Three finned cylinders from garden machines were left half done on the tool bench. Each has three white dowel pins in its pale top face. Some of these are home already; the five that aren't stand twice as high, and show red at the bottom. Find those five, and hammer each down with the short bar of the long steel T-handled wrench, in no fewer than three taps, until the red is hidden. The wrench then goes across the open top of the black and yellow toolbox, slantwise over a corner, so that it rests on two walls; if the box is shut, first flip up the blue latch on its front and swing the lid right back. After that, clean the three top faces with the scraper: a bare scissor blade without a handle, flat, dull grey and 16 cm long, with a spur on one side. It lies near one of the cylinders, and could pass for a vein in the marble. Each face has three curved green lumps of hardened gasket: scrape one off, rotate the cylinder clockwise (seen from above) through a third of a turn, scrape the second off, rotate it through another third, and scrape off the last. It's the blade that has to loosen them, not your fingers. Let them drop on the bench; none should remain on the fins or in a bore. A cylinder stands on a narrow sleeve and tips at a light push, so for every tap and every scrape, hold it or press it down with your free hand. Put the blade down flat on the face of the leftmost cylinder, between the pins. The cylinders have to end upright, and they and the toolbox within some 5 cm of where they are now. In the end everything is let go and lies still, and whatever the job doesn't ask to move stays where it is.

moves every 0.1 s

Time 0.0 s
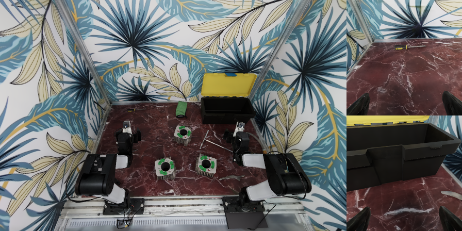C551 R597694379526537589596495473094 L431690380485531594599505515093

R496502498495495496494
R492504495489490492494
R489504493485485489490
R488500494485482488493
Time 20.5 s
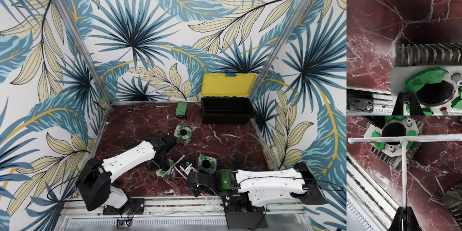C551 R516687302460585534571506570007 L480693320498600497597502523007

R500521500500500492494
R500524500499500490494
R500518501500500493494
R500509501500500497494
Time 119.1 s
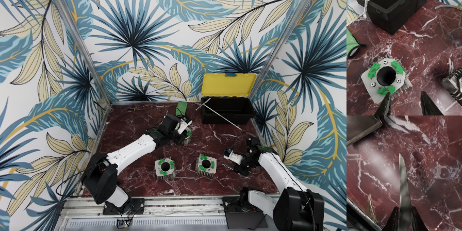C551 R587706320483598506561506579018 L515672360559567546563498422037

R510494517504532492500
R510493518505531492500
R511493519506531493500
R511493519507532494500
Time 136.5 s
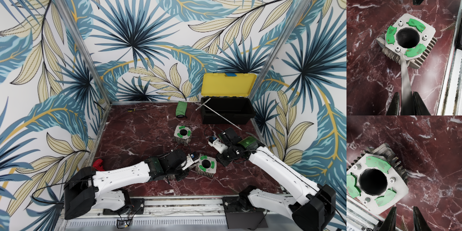C551 R560687329485597520578499563022 L519686317562574524540496408017

R486495508502494498495 L507488501502502494490
R483495507502492498500 L508486502502501494490
R484495508502493498500 L508486503503501494490
R487495508503494499500 L508486503503501494490
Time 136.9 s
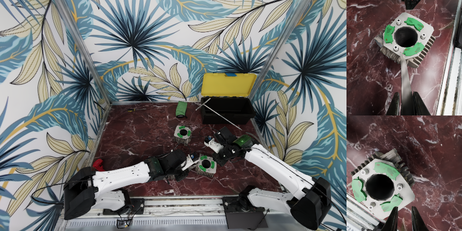C551 R556687329485597519574498568019 L519686316563574523539496408017

R489495508503495499500 L508487504503500494490
R489495507502494499500 L507489503502500495490
R489495507502494499500 L506492503501500496490
R489495507502494499500 L504494502
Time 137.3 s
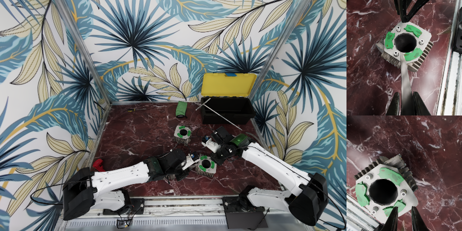C551 R553687330485597518571498570019 L520683317566572524538496408017

R492494505502495499500 L503496502
R494494505502496499500 L502497501
R496494505502497499500 L501498501
R497494505502497499500 L501498501
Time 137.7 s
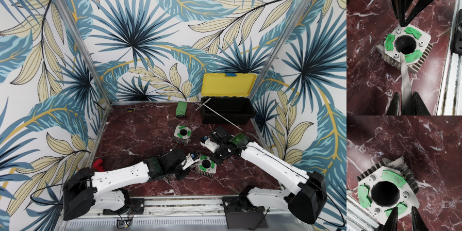C551 R552687330485597518570498571019 L520683317566571524538496408017

R497494504502497499500 L501498501
R497494504502497499500
R498496503502498499500
hold
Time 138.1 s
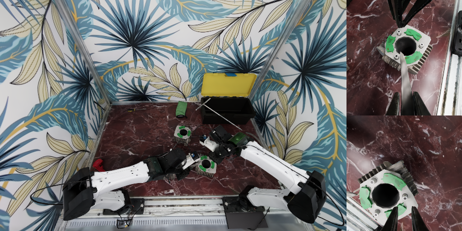C551 R551686332484597520569496573019 L521682317567570524538496408017

hold
hold
hold
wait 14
R500507501497500498500 L499509501499500503490
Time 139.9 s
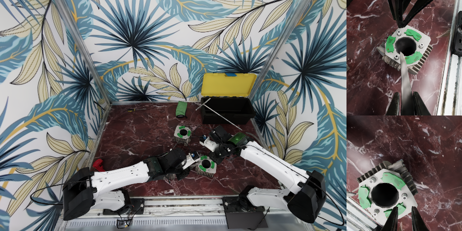C551 R551686332485597520568496573019 L521682317567570524538496408017

R500514501494500496500 L499515502498499504490
R501516501493500496500 L498517502498499505490
R502515500494500496500 L498515501498499504490
R502511501496501497500 L499512500499500503490
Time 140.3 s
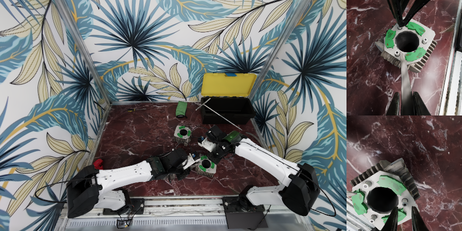C551 R551691332490599513568497573019 L521686318564574523539495408017

R502510500496500497500 L499511500499500503490
R502510501496500497500 L499511500499500503490
R502509501496501497500 L499507500
R502509501496500497500 L499504500
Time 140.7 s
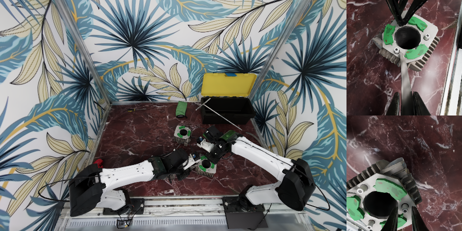C551 R551694332493599509568498574019 L521689318562575522539495408017

R502509500496500497500 L499503500
R502507500498501498500 L499503500
R502504500 L499503500
R503502500 L499503500
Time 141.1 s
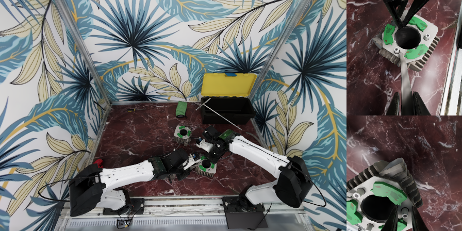C551 R551695332494600507568498574019 L521689318562575522539495408017

R503502500 L499502500
R503502500 L499502500
R502502499 L499502500
R502502499 L499502500
R501502499 L499502500
R502502499
R501502499
R501502499
R501502499
R501502499
R501502499
R501502499
R501502499
R501502499
R501502499
R501502499
R501502499
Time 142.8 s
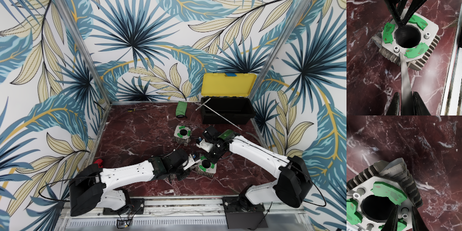C551 R551695332494600507568498574019 L520689317562576522539495408017

R501502499499500500481
R501502499499500500481 L500501500
R502502499499500499493
R501502499499500500493
R501502499499499500493
R501502499
R501502499
R501502499
R501502499
R501502499
R501502499
R501502499 L500501500500500501490
R501502499
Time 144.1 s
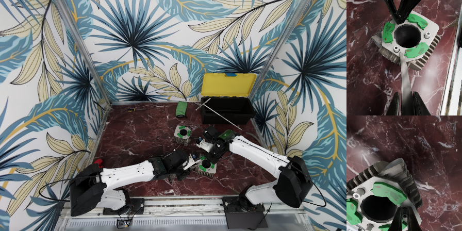C551 R551695332494600508568498573007 L520690317561576522539495408017

R501502499
R501502499
R501502499
R501502499
R501502499
R501502499
R501502499
R501502499 L500500500
R501502499 L500501500
R501502499
R501502499
R501502499
R501502499
R501502499
R501502499
R501502499
R501502499
R501502499 L500500500
R501502499 L500499500
R501502499
R501502499
R501502499
R501502499
R501502499
R501502499
R501502499
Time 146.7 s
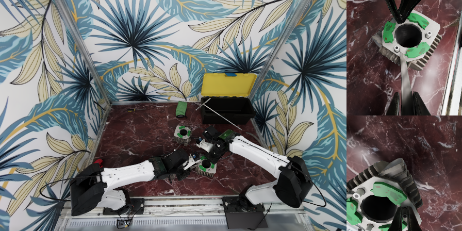C551 R551695332494600508568498573007 L520690318561576522539496408017

R501502499
R501502499
R501502499
R501502499
R501502499
R501502499
R501502499 L502499495499501500490
R501502499 L504499491499503499490
R501502499 L506499486499505499490
R501502499 L509499480500506499490
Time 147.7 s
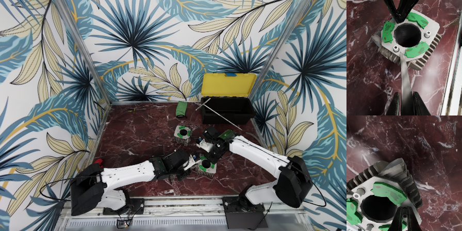C551 R551695332494600508568498573007 L520690317560576523539496408017

R501502499 L511499474499509499490
R501502499 L514499466498511498490
R501502499 L516499459496515498490
R501502499 L516498457496515497490
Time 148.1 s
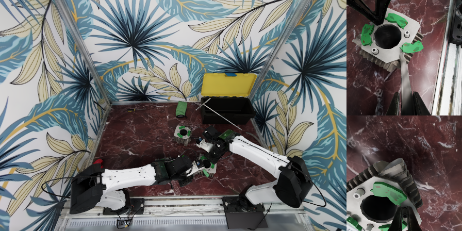C551 R551695332494600508568498573007 L524690309562577518531498405017

R501502499 L510486472499510494490
R501502499 L507474479501508490490
R501502499 L507471472501509489490
R501502499 L509472463501512488490
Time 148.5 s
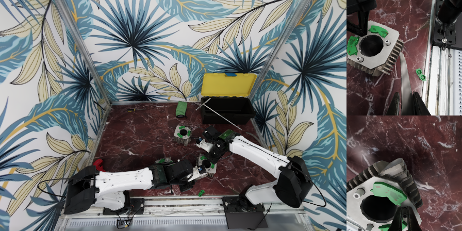C551 R551695332494600508568498573007 L526684301568572513522497403017

R501502499 L510481457501514491490
R501502499499500500514 L507487456500514492490
R501502499499500499513 L505488456500514491490
R501502499499500499511 L504486457500514490490
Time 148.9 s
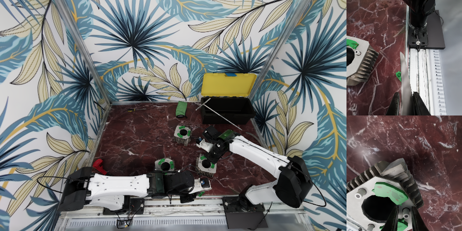C551 R550695332494600507568499573019 L528681288572569503507497400017

R502502499 L504487471500510491490
R502502499 L505490485499505493490
R502502499 L504494494499502495490
R502502499 L503495496499502495490
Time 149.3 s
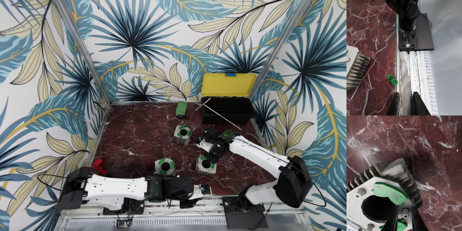C551 R550695332494600507568499573019 L528679283574567500502497400017

R502491499504499502500 L503495496499502495490
R502480499508499505500 L503495496499502495490
R501468500512500508500 L502495496499502496490
R499456502515500511500 L502496497500501497490
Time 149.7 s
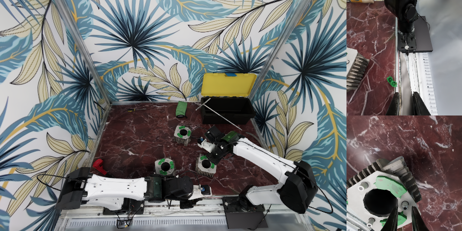C551 R551691331490599513568497573019 L528678283576565499501497400017

R498452503512499509500 L501497498
R498452502508499506500
R496463503509478500500
R497474502511457494500
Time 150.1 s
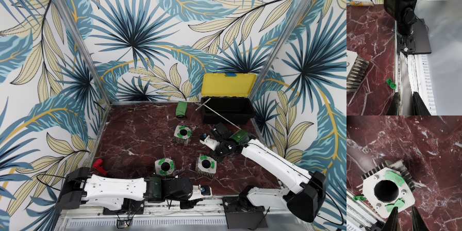C551 R551682332485597519562494578019 L529678282577564498500497400017

R499484500513439489500
R498485501515430488500
R497485503516425488500
R496484504517423488500
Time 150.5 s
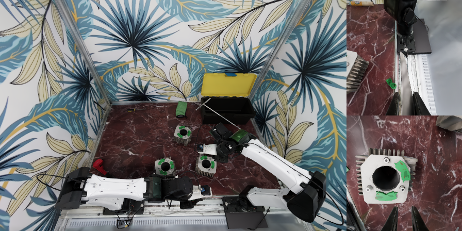C551 R552682332486597519503482598019 L529678282577564498500497400017

R495484504517421488500
R495484503517421488500
R486490502511436490500
R477495500505452492500
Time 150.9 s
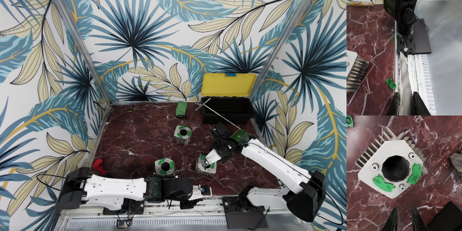C551 R551682333486597517440478577019 L529678282577564498500497400017

R470501498501465494500
R470503496499473495500
R474500497500480497500
R482493500501487500500
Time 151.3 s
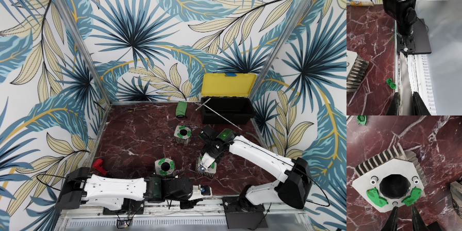C551 R543687331490599510421486559019 L529678282577564498500497400017

R484492501502489501500
R485492500502490501500
R483493499501490501500
R484493499501491501500
